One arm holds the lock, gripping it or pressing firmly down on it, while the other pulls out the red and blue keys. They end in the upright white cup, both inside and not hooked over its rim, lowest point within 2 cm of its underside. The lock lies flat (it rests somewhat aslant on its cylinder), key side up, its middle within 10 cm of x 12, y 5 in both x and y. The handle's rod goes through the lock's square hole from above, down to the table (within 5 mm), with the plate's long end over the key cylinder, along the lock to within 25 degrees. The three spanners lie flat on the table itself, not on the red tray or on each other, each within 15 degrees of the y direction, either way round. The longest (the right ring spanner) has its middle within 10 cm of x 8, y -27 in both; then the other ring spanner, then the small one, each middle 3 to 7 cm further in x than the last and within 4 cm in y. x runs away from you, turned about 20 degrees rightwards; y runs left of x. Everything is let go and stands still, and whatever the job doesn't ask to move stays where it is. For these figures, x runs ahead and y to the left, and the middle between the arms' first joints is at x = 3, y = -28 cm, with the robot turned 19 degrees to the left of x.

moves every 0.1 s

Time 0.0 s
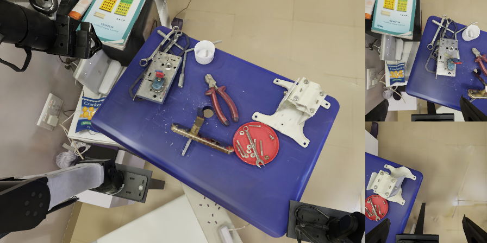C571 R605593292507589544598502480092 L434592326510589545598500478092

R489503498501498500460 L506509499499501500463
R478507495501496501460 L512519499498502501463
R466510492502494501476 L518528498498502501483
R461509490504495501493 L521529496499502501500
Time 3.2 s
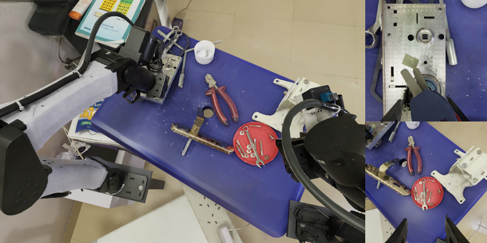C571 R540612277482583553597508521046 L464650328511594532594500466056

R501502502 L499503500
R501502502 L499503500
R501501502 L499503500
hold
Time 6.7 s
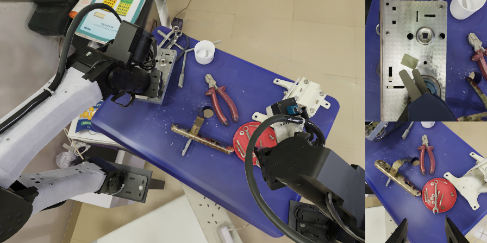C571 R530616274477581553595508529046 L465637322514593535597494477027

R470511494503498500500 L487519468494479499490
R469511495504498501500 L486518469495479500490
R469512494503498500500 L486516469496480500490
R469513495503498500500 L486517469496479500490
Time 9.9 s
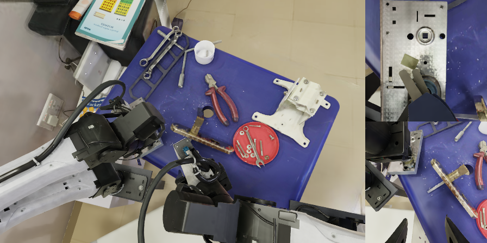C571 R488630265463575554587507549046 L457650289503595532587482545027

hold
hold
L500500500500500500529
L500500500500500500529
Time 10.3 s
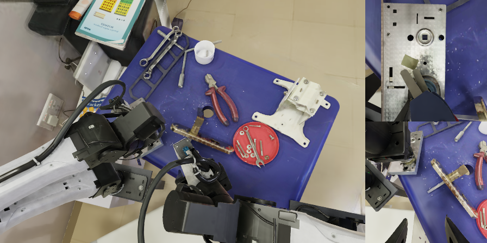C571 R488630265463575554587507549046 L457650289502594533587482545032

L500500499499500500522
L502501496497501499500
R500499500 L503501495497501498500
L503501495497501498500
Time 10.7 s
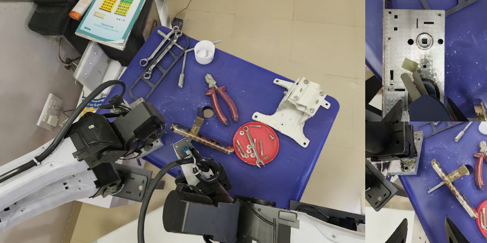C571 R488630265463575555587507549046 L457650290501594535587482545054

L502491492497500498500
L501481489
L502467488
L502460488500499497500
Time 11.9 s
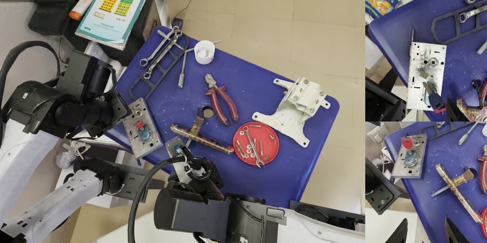C571 R485630266462575555586507550046 L444631297502596527583483553054

R474506526 L483507530494513496500
R472506528 L483510529495512496500
R471507528 L484517525495511495500
R469506528 L485522522496510495500
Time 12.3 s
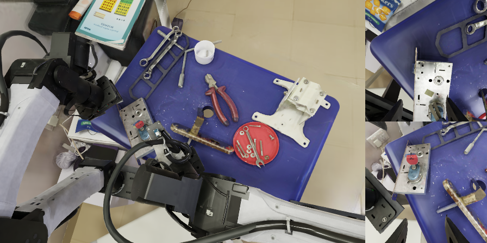C571 R473631275463574555587507549046 L435637309506598518586486549054

R468506528 L486527519496508495500
R468507529 L487534514495507495500
R471509528 L488539507493506495500
R478510524 L492536501493505496500
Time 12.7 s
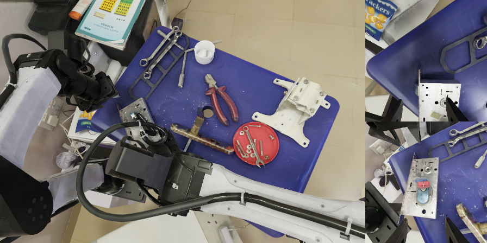C571 R463631283462574556586508550046 L430644315509598516588485546054

R483512521498498499500 L497533499494504496500
R486512518 L500529498496503497500
R488512517 L501528496496501497500
R493510512 L501520494496500497500
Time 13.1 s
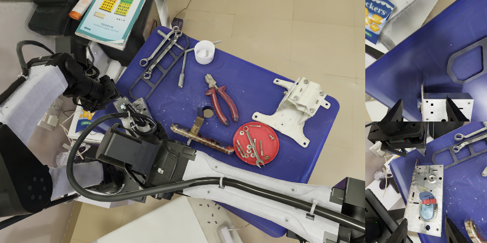C571 R456633289461574555586508551046 L429653317510599513589485543054

R496511510 L502517493496500497500
R497512510 L503516494497499497500
R497513511 L504518494497499497500
R498514511 L504517493496499497500
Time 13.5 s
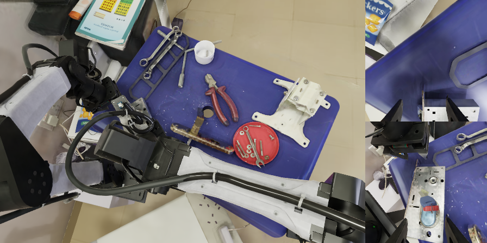C571 R454635290461574555586507551046 L428657318510599513589485542054

R498513511 L504517493496499497500
R498512510 L505516493497499497500
R497512511 L505516493497499497500
R499511509 L505513492496499497500
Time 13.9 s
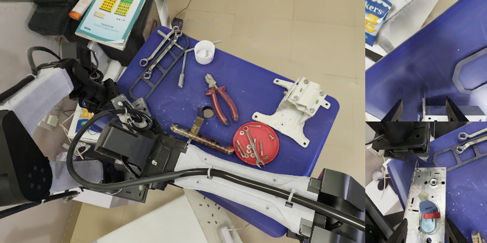C571 R453637292461574554586507551046 L428659318510599514589485542054

R500509507 L505511492496499497500
R501507506 L505509492497499497500
R501506506 L505508493497499497500
R501506506 L505508492497499497500
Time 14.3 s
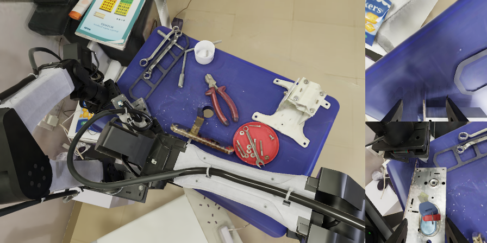C571 R453638292461574554585507551046 L429660318511599513589485542054

R501506506 L504507493497499497500
R501506505 L503506494497499498500
R500504502 L503503497
L502502498
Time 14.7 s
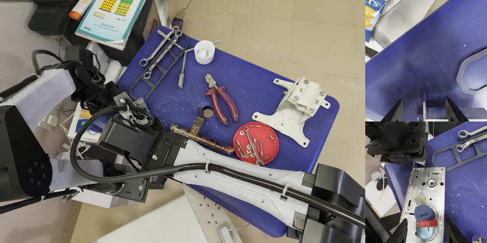C571 R454640294462575554586508551046 L429661317512599511589484543054

hold
hold
hold
hold
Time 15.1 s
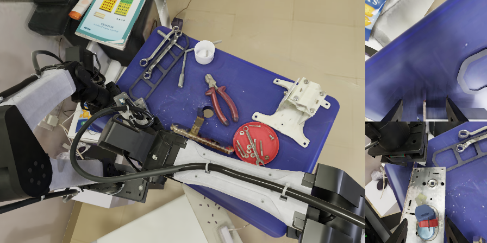C571 R453640294461575553586508551046 L429662316513599510588484544054

R500500500500501500467 L500500500500500500460
R500500500500501500467 L500500500500500500460
R501500500500501500485 L500500500500500500467
R501500500500500500490 L500500500500500500485
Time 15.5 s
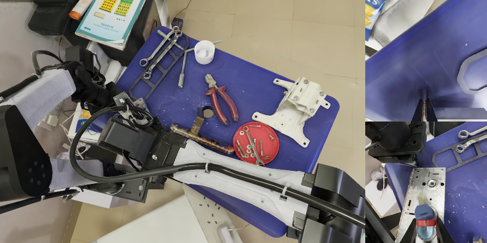C571 R453640294461575553586508551023 L430662316513599510588484544003

R501500500500500500490
R500500500500500500490
hold
R500499500
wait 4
R500494500
R501488500
R501485500
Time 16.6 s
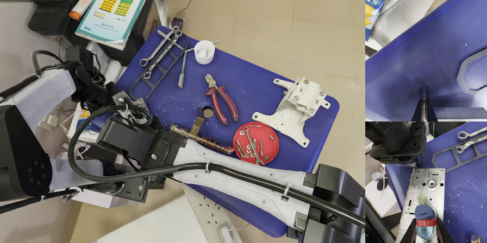C571 R453638294462575553586507551023 L430662316513599510588484544003

R501485500
R501485501
R501487501
R501487501
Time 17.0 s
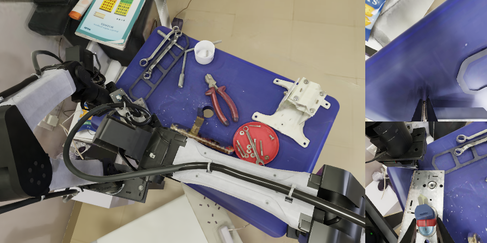C571 R453636294462575553586507551023 L430662316513599510588484544003

R502487500
R502485501
R502484501
R501486501
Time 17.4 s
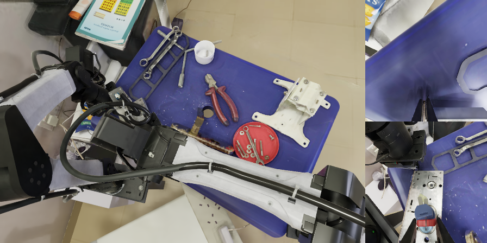C571 R454633294462576553586507551023 L430662316513599510588484544003

R501489501
R502491501
R502493501
R502493501
R502493501
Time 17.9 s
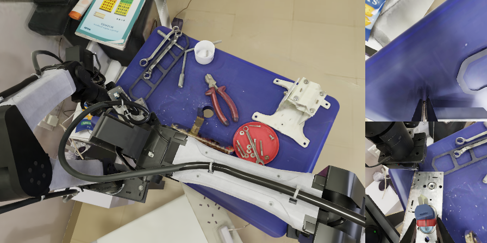C571 R453633294462576553586507551023 L430662316513599510588484544003

R502493501
R502493501
R501492500
R501493500
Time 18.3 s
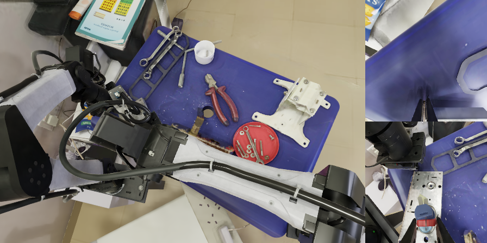C571 R454633294462576553586507551023 L430662316513599510588484544003

R500493500
R500493500
R500493500
R500493500
R500495500
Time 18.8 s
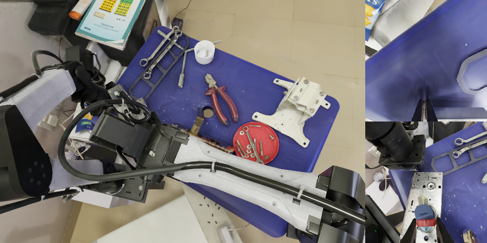C571 R454632294462575553586508551023 L430662316513599510588484544003

R500498500
hold
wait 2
R505501507 L500500500500500500540
R510501513499499500490 L500499500500500500540
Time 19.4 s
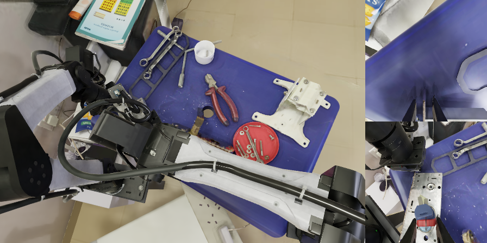C571 R454631295461575553586508551023 L430662316513599510588484544030

R518502524499497501490 L500499500500500500526
R525506529499496500490
R529512530498494498490
R528517528497493497490
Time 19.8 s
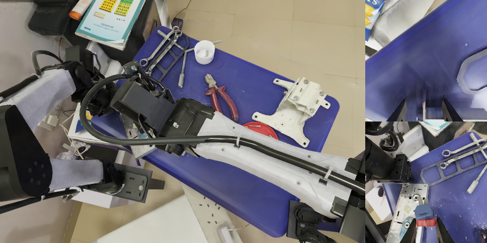C571 R462628307458573554585512551023 L430662316513599510588484544045

R520517517497493497490
R519517516497492498490 L498489499500503501500
R520515518497492499490 L496478498499505503500
R517513515497493499490 L495475503502506503500
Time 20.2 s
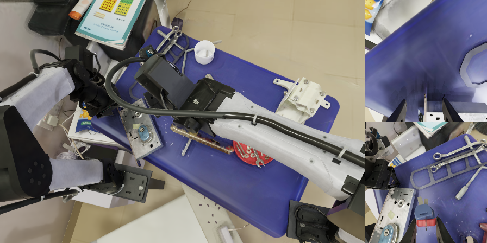C571 R468629315455573552583513554023 L430661314513599506589486544045

R519513517497493499490 L494465506505509505500
R518514516497492499490 L494457505504511506500
R517514515497493499490 L493455508505512507500
R519514518497493499490 L504459507506514509500
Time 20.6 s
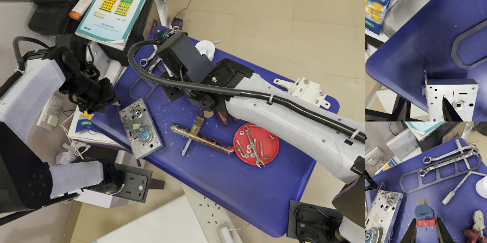C571 R476629325453573550581514556023 L429649312510600502593490535045

R518515518497493499490 L516463501505516510500
R516515517497493500490 L520466498504515509500
R514515517497493500490 L524474500505512508500
R512516517497492500490 L529483499504510508500
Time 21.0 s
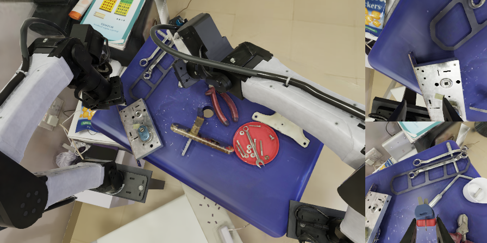C571 R483629332451573548580515558023 L436642310503600500598497519045

R512517519497492500490 L535488497503509508500
R506518514497493500490 L524489500504504506500
R507525514496494499490 L525490501503503505500
R507531515494493498490 L529492498502504506500
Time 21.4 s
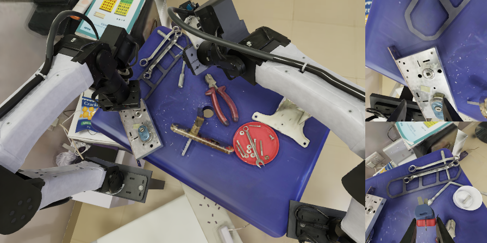C571 R488626339447570547577516562023 L449640306496600500600504505045

R511532519494493498490 L537492497502506507500
R509530515494495498490 L526493499502503505500
R508529515495494498490 L527493500502503505500
R507527516495493499490 L531493498502504506500
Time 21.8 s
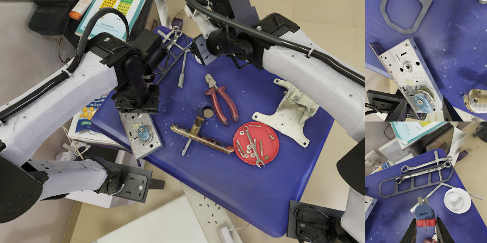C571 R493627346446571545575517564023 L460640303490599499599510495045

R510528520495493500490 L540493497502507506500
R509530515494495499490 L529494499502504504500
R507530513494495499490 L529494500503504504500
R504529511494494499490 L532493498502505505500
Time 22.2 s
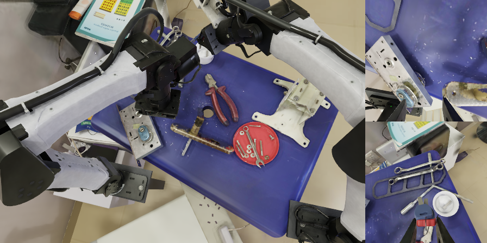C571 R498627352445571544574518565023 L469639301485599499598515488045

R505529514495493500490 L541494496502508505500
R505530511495495500490 L530495499502505503500
R505531510494495499490 L530495499502505503500
R504530509494495499490 L534493497501506504500
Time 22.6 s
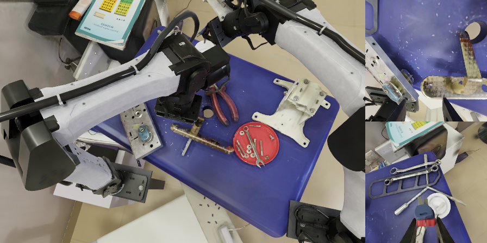C571 R502627357443571542572518567023 L482638298479598499595521477045

R503529511494495500490 L539495497501508505500
R504533510494495500490 L536497496501507504500
R503535508494496500490 L530497498502506503500
R501537505494496499490 L525496500502505502500
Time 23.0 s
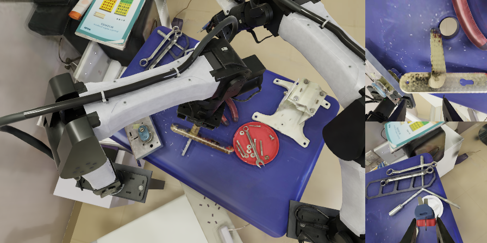C571 R504628361442570541571519568023 L492638295474596499592525469045

R498535502494496499490 L517496502503503502500
R496536500494496499490 L511501503502502501500
R496537499494497499490 L507505503
R497537498494498499490 L506507503
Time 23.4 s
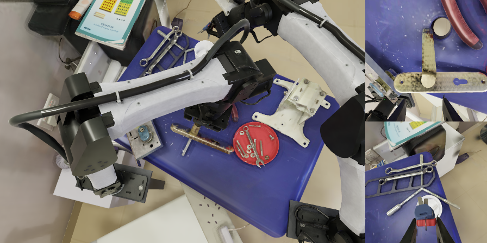C571 R505630361441570540570519569023 L495639294472596500590526466045

R497538499494498500490 L506508503502501501500
R498541497493498499490 L503509503
R498545495492498498490 L501511503
R499546495492498498490 L499511503
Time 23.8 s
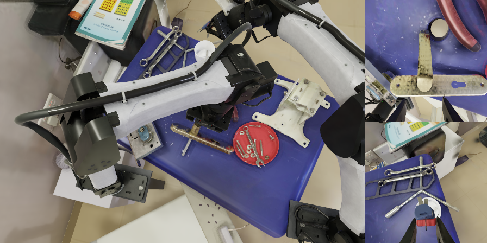C571 R504630362440569541569518570023 L496641294472596500590527466045

R499545495492498498490 L498510502
R499543494492498498490 L498506503
R498540494492498498490 L499504503
R499539494492498498490 L500503503
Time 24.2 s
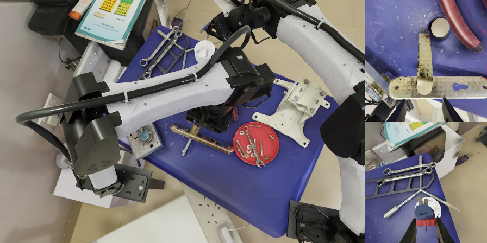C571 R504631362440569541569518570023 L496642294471596500590527466045

R499539495492498499490 L500503503
R499538495492498498490 L500503503
R499535495493498498490 L499503502
R499525496495499499490 L499503501
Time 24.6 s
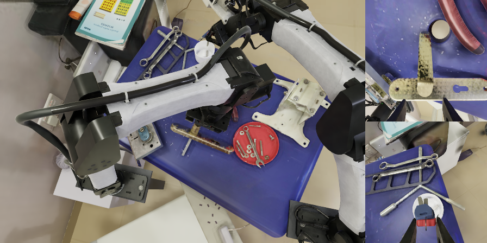C571 R504640361441572536569521569023 L496642295471596501590528466045

R499510497 L500502501
hold
R499496501
R499496501
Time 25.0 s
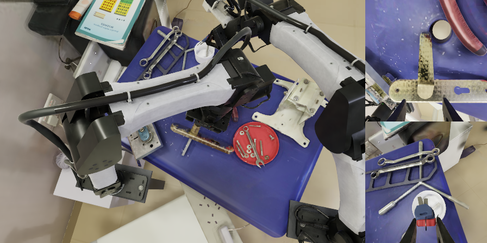C571 R504642361441573535568522569023 L496643295470595501590528466045

R500496501
R500497501
R500497501
R500497501
R500497500
R500497500
R500497500
R500506500 L499505500
R500512501 L497510500
R501516498 L494512499
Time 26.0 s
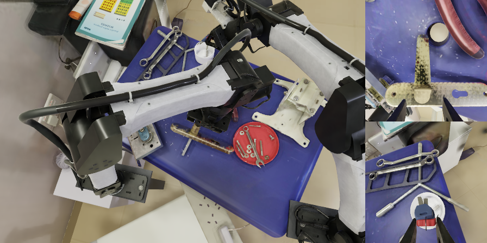C571 R504643362440572536568522570023 L496645295472596502590527466045

R501516498 L492510498
R502516498 L493508499
R501515498 L493507499
R502515498 L494505499
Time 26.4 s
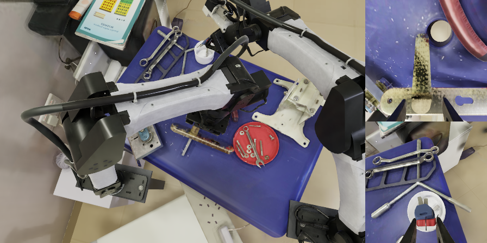C571 R504646362440571536568522570023 L495648295471596502590528466045

R502514498 L494505500
R502515498 L494505500500501500500
R502517498 L494505500
R502514498 L494502500
